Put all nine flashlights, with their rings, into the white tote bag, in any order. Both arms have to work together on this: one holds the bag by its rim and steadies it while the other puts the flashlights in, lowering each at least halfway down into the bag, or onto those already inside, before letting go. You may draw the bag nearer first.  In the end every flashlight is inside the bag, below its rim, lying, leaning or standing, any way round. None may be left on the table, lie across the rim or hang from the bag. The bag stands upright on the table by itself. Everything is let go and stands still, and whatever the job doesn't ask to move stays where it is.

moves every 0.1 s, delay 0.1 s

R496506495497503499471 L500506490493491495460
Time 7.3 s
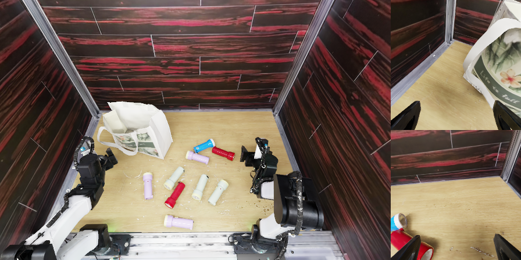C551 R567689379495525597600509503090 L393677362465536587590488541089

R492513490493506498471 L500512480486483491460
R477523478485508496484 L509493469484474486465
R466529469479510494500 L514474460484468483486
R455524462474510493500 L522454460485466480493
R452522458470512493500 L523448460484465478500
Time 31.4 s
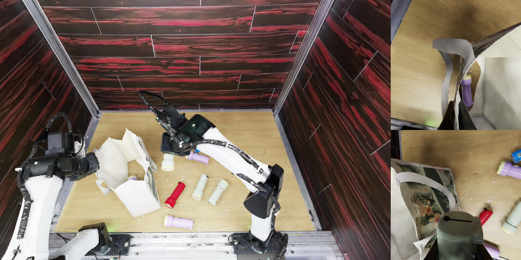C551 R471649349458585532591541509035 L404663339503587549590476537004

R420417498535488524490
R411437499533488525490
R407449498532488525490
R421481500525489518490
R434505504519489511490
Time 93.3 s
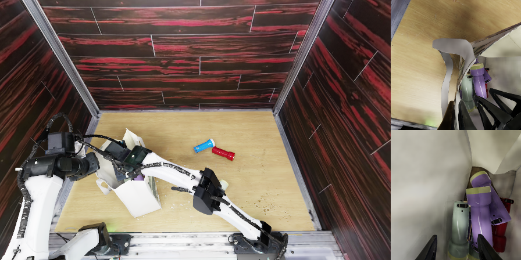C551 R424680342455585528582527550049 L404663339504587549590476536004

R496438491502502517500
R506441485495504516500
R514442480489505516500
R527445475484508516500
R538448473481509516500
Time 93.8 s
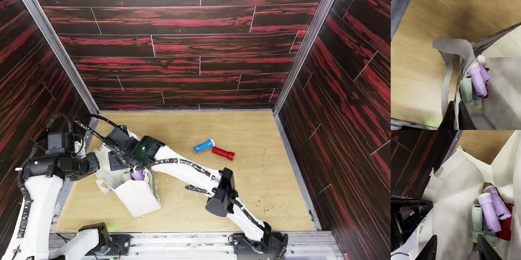C551 R427652339438572531576545547049 L404663339504587549590476536004

R553461473479514513500
R560469475479517511500
R569493482479522503500
R573512487479524497500
R572539492480524488500
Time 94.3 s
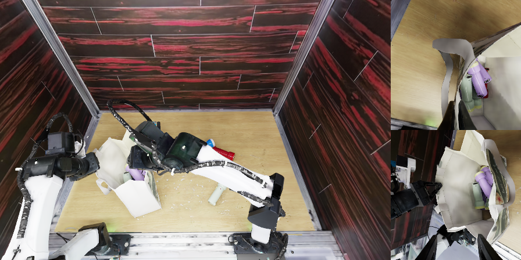C551 R452635328433569527575563522049 L404663339504587549590476536004

R571557496482524482500
R565569499484523478511
R562573501486523477511
R559573503488522477507
R557572504489522477500
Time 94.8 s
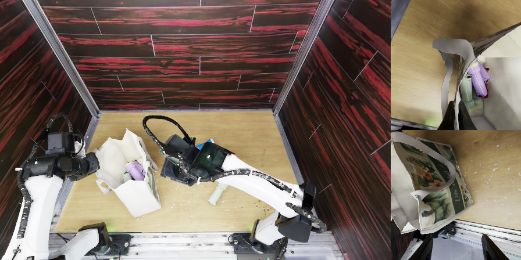C551 R479655325456586527587548489059 L404663339504587549590476536004

R556571505490521478500
R556571504490521478500
R555569503491520480500
R553566503492519482500
R547557502493517485500
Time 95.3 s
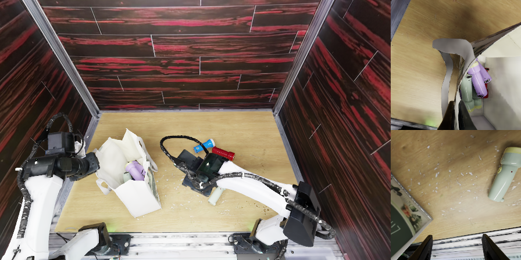C551 R501683326487597521590520462060 L404663339504587549590476536004

R543550501494516487500
R536540499495514489500
R533534498496512490500
R526526497496509492500
R522520497496507492500
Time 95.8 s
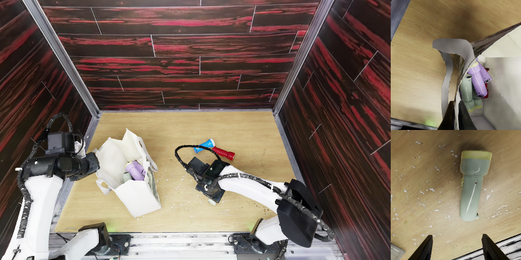C551 R515699326502599515584507446060 L404663339504587549590476536004

R515513497497504493500
R511509497497503494500
R510508497497502494500
R511508496497502493500
R511509496497502493500
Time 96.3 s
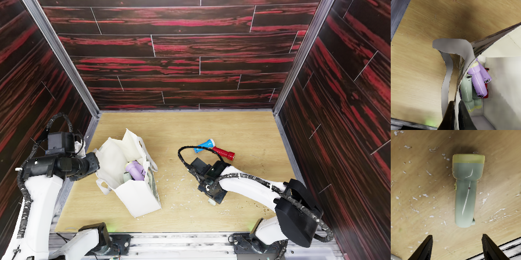C551 R517701326503599514583506444060 L404663339504587549590476536004

R511508496497502493500
R511508496497502494500
R510507495497502495500
R508504496498501496500
R504501497
R502500499
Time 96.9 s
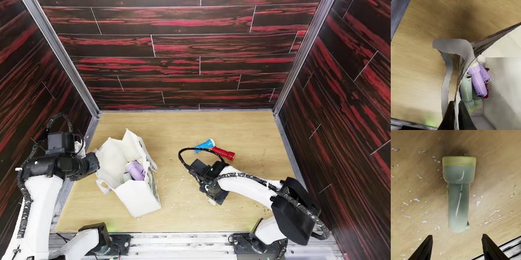C551 R520703325508599512582501442060 L404663339504587549590476536004

hold
hold
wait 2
R496509507502500503500
R494518514504501505500
R496529515503501504500
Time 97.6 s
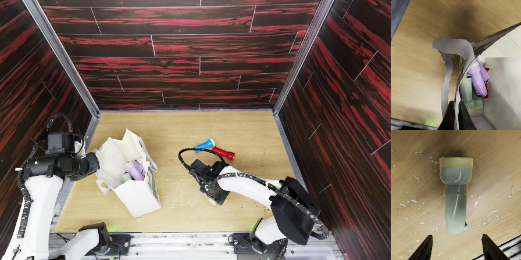C551 R520704325509599512581500442060 L404663339504587549590476536004

R496533514503500504500
R496530510502499503500
R497525508502499503500
R497517506502499503500
R498512503501499502500
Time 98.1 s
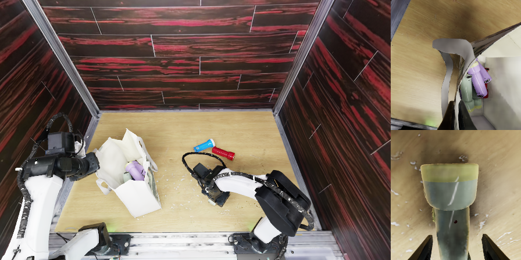C551 R523716327510599510579498439060 L404663339504587549590476536004

R497506503
R497504503
R497502503
R497502503
R497501503
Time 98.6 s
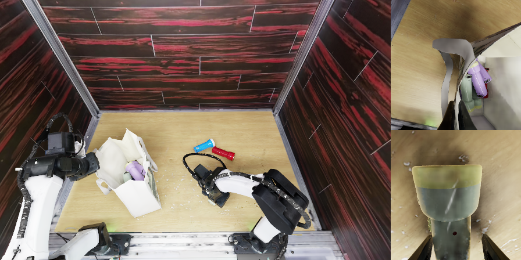C551 R523718327510599511579498439060 L404663339504587549590476536004

R497501502
R498501502
R498501501
hold
hold
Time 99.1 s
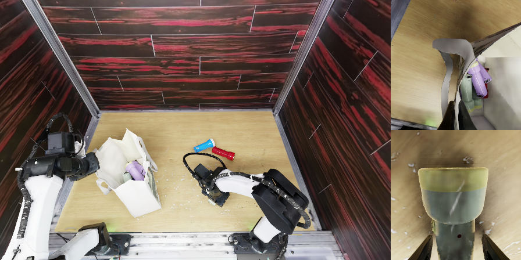C551 R522719328509599512580500440060 L404663339504587549590476536004

hold
hold
R500500499499500500460
R500500499499500500460
R500500499499500500460
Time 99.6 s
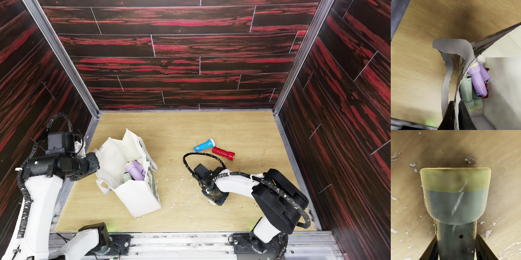C551 R522719328509599512580500440039 L404663339504587549590476536004

R500500499500500500466
R500500499500500500466
R500500499500500500466
R505490494498499498490
R509480488496498496490
R507459488498495498490
R501439492502492501490
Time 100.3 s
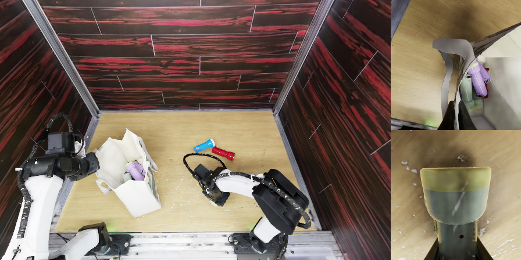C551 R524717326511599509580496441035 L404663339504587549590476536004

R484422501509485507490
R473417504513480510490
R463420504515475510490
R457423506516474510490
R449427508517473510490
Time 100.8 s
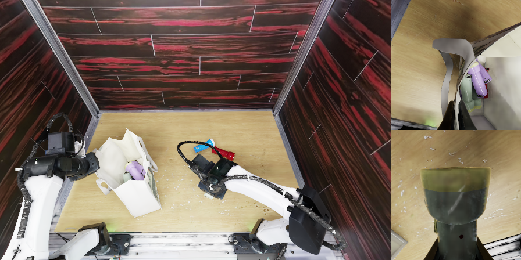C551 R513690327495598521590513459035 L404663339504587549590476536004

R445428510518473510490
R441432511518473510490
R437435511518473509490
R434437511517473510490
R430437511517473512490
